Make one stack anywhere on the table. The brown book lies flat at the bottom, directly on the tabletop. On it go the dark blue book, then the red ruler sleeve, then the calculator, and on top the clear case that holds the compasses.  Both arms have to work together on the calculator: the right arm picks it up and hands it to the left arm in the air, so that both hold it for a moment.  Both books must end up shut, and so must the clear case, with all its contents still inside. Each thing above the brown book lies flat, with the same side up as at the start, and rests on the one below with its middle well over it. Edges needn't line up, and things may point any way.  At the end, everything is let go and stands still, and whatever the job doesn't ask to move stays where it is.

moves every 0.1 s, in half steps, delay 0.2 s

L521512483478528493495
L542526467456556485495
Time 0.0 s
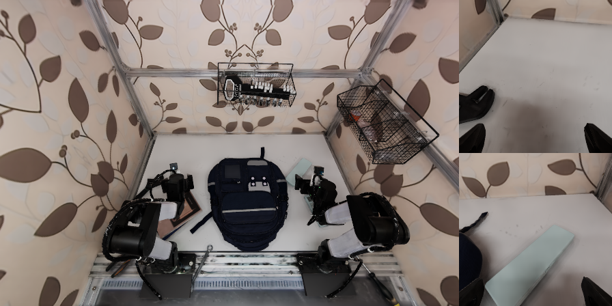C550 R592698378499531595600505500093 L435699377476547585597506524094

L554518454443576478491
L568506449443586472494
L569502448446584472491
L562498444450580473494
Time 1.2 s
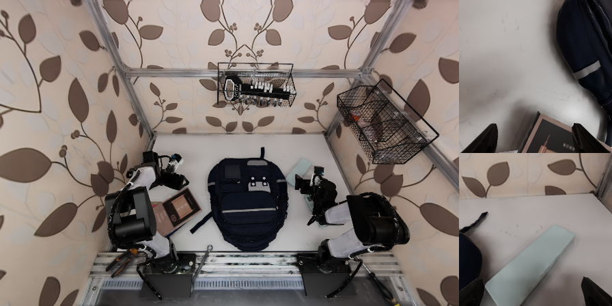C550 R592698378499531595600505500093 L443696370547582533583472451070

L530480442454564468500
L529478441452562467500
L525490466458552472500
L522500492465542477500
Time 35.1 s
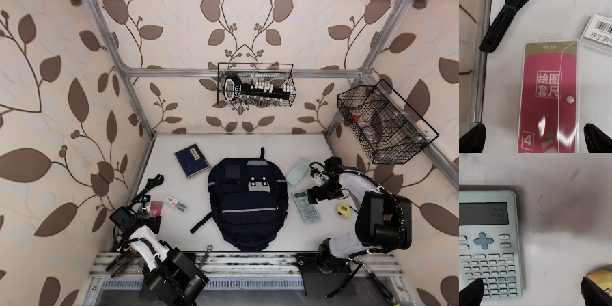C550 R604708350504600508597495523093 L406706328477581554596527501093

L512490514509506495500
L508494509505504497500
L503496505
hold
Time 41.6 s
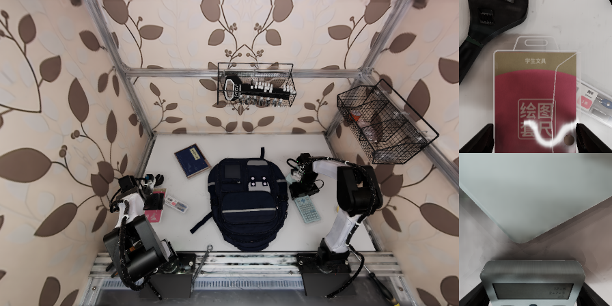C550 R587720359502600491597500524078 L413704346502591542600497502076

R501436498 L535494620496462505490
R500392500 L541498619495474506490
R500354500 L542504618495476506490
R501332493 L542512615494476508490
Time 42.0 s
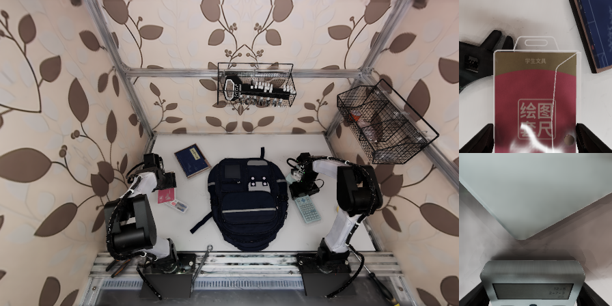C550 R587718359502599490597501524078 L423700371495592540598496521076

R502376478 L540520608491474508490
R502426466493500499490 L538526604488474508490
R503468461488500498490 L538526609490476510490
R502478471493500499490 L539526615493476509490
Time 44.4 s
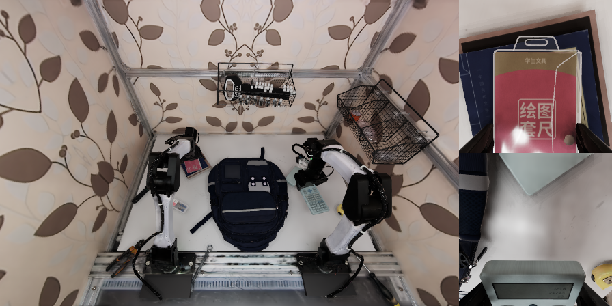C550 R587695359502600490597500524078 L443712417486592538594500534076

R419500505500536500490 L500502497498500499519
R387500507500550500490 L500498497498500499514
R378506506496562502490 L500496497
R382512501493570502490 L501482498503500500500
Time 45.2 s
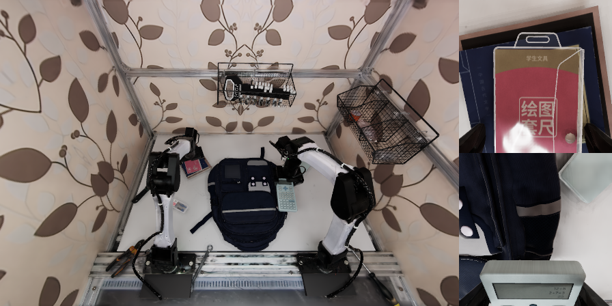C550 R559694362499600494600500491078 L443713416486592537594500535093

R386512499490574500490 L556372465542532495500
R386512499491574498490 L572386435542542495500
R386512499491574498490 L578402421538548494500
R387514497491574498490 L576420407532548495500
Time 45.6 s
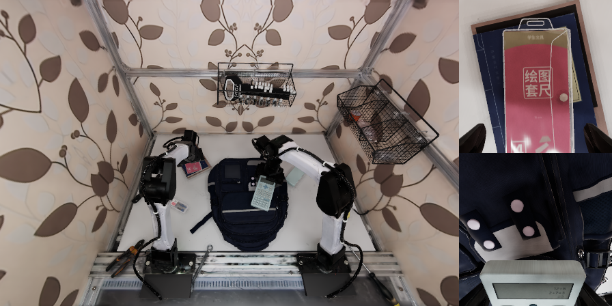C550 R539693363496600495592502461078 L446705407489589545596497529093

R389514499491574498490 L573428402528546494500
R430516498490556497490 L571432398525544494500
R471516495491536495490 L570436395525544494500
R506516492489522494490 L572438396525546494500
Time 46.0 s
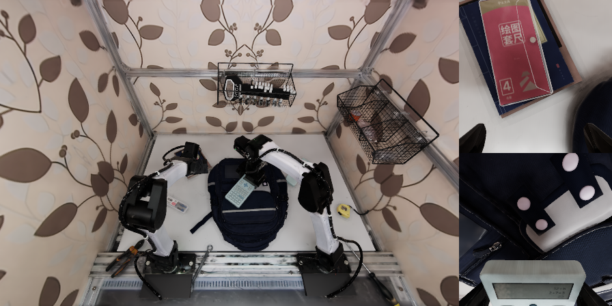C550 R518693364492600497576504435078 L456698387500585553600495508093

R512514497492514494490 L572442396525546494500
R508514499495508496490 L579440410531552494500
R506514502494506498490 L586442415535560492500
R506514502 L592446422539570490500
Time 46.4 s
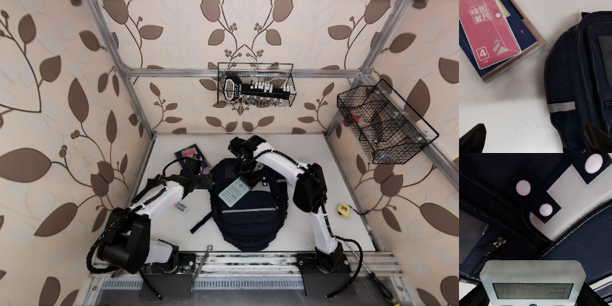C550 R516693363493600495569501428078 L466692368512580559599494487093

R504512501 L597444429544576489500
R500508500 L599444436546578488500
L600444439546578488500
L584460439537566489500
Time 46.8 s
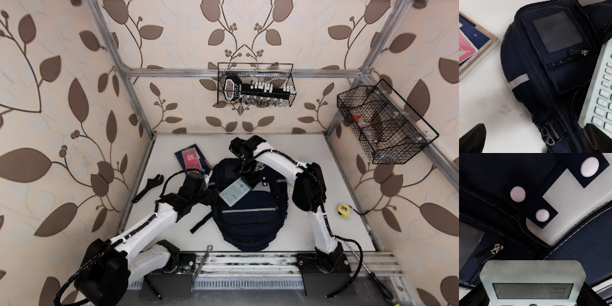C550 R517695363494600493567499426078 L477689353534571562590496456093

L571474436529556490500
L549476457522538489500
L533470480516524490500
L524462499516514490500
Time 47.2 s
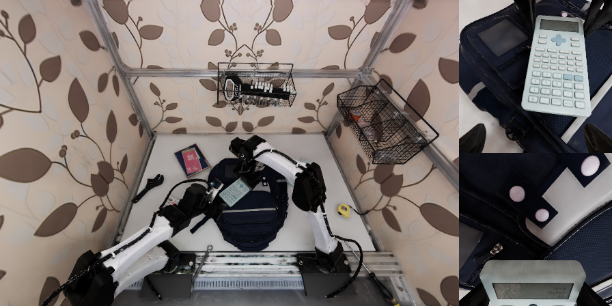C550 R516695363494600493567499426078 L487689342552564556573500432093

L522462502514512488500
L522462502514510488500
L522462502514510488500
L517468501512508492500
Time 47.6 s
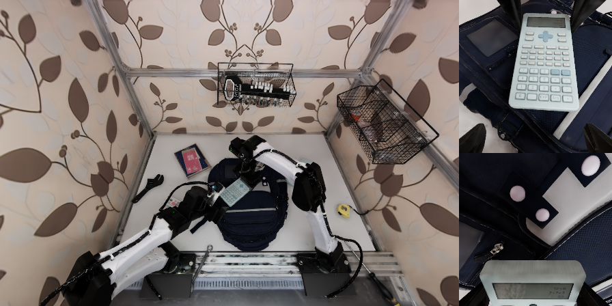C550 R516695363494600493567499426078 L489689341555563555570501429093

L513478500508506493500
L507488501502504497500
L504492501
L502496501
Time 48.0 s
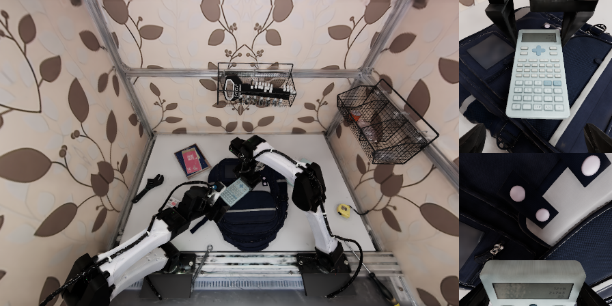C550 R516695363494600493567499426078 L491686341559558556568502426093

L500496503
L499496504
L499496504
L500496503
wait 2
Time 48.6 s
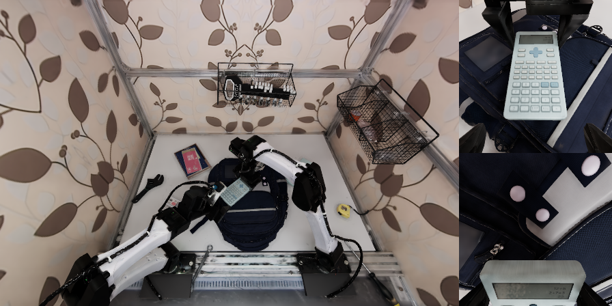C550 R516695363494600493567499426078 L491685341560558555567501425093

hold
L497502500
hold
hold
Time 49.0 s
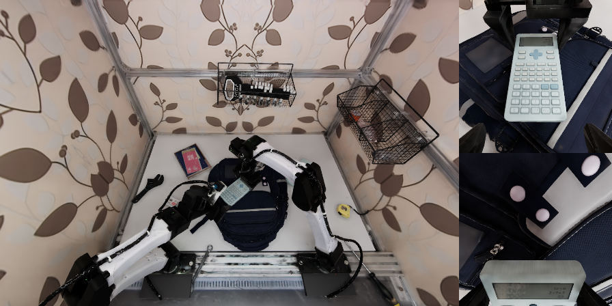C550 R516695363494600493567499426078 L491685341560558555567501425093

hold
L498504499
L498504499
L507510511498498503500
L517518521492498507500
L531528535488498511500
L540528542487498513500
L541528538488500511500
L540518534491500508500
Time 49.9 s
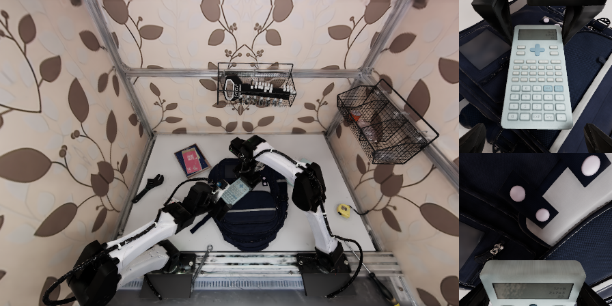C550 R516695363494600493567499426078 L494690344556565551567500425093

L530510526493498505500
L524508519
L513504510
L508504506
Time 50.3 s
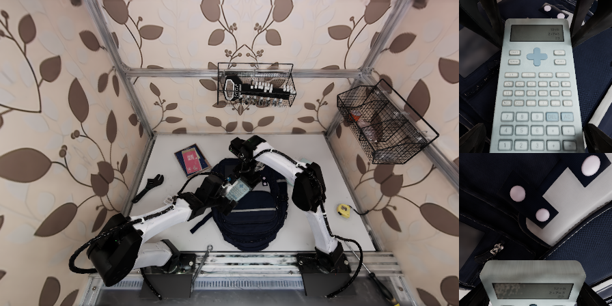C550 R516695363494600493567499426078 L500694349552572545566499425093

L505502507
L506500505
L505498504
L505498504
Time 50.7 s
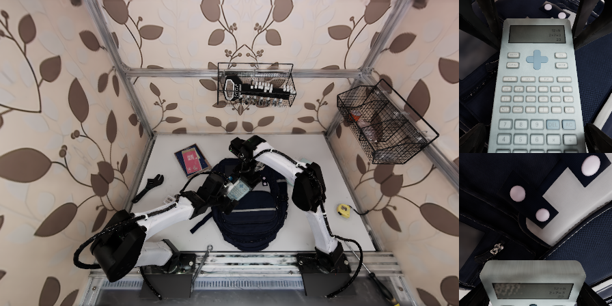C550 R516695363494600493567499426078 L500694349552573545566499425093

L505498504501500498469
L505498504500500500469
L503500502500500500484
L500498503500500500486
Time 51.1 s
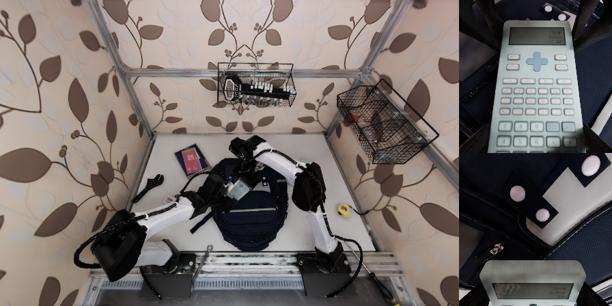C550 R516695363494600493567499426078 L501694350552573545566499425078

L500500500500500500486
L500500500500500500486
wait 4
R502498501501500498516
R503496502501500498516
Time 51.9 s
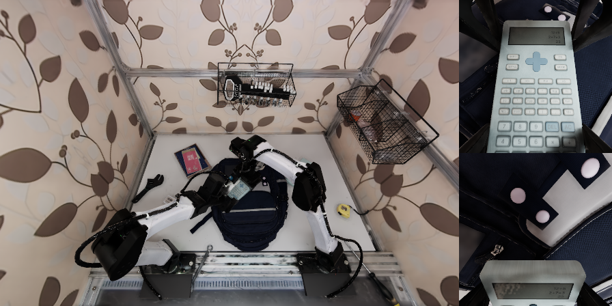C550 R517695364494600493567499426078 L501694350552573545566499425078

R516482512500500500513 L498502499
R530472524 L498502496499500502490
R557462535 L484500488
R581458539 L469498478499496502490
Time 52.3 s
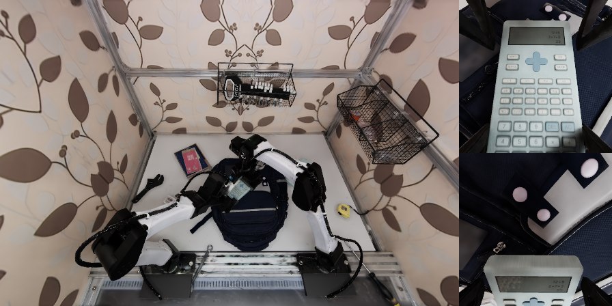C550 R517693364493600493567500426092 L501694350552573545566499425078

R607474513497496495500 L443494504500476500490
R618484484498494496500 L423490533501456498490
R624486460500492497500 L404496572501436498490
R618472464508492503500 L391498595501422498490
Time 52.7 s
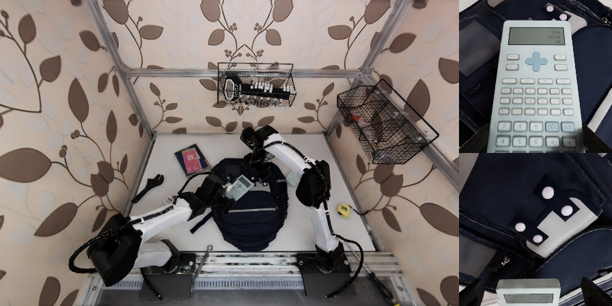C550 R529689370494599492565497424092 L498693350550572548569499428078

R612472474513492506500 L392498604501420498490
R615482474512492504500 L397492610505422497490
R618492474509492502500 L407486615509428495490
R618494474509492502500 L412486614511434496490
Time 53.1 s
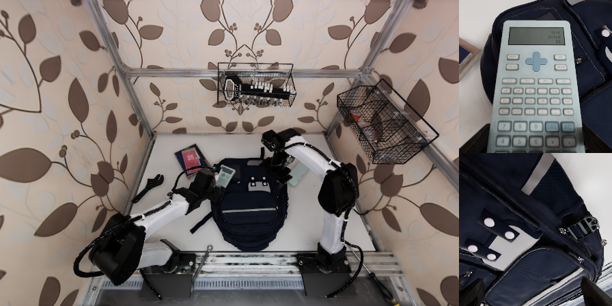C550 R549687362494599489565496424092 L482694363529574561591499458078

R578494482509490502500 L415494614511444496490
R540494491507490501500 L415500611510450497490
R510498500508490499500 L407510608508450499490
R501502498506492499500 L404516605507450501490
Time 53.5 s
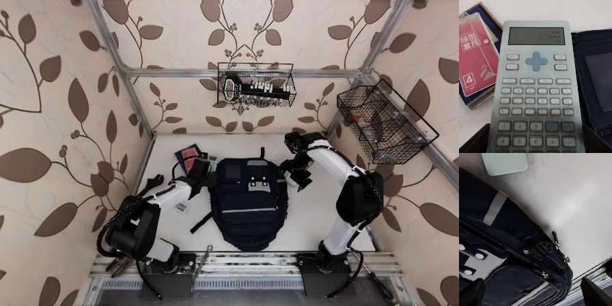C550 R566686359493599491564498423092 L469695380508573568599499489078

R502502497504494498500 L406518606508452499490
R504500495504494498500 L407518608510452500490
R504498495 L428524591511466499490
R504496498 L450530573513476500490
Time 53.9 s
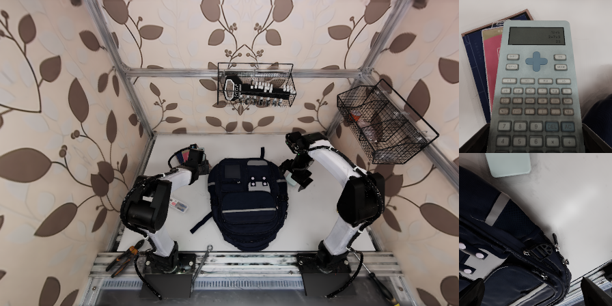C550 R566686359492599492566499425092 L455701396492573568599499513078

R503496500 L471538536507488501490
L483542515503494502490
L486530502500496503490
L485526493498496503490
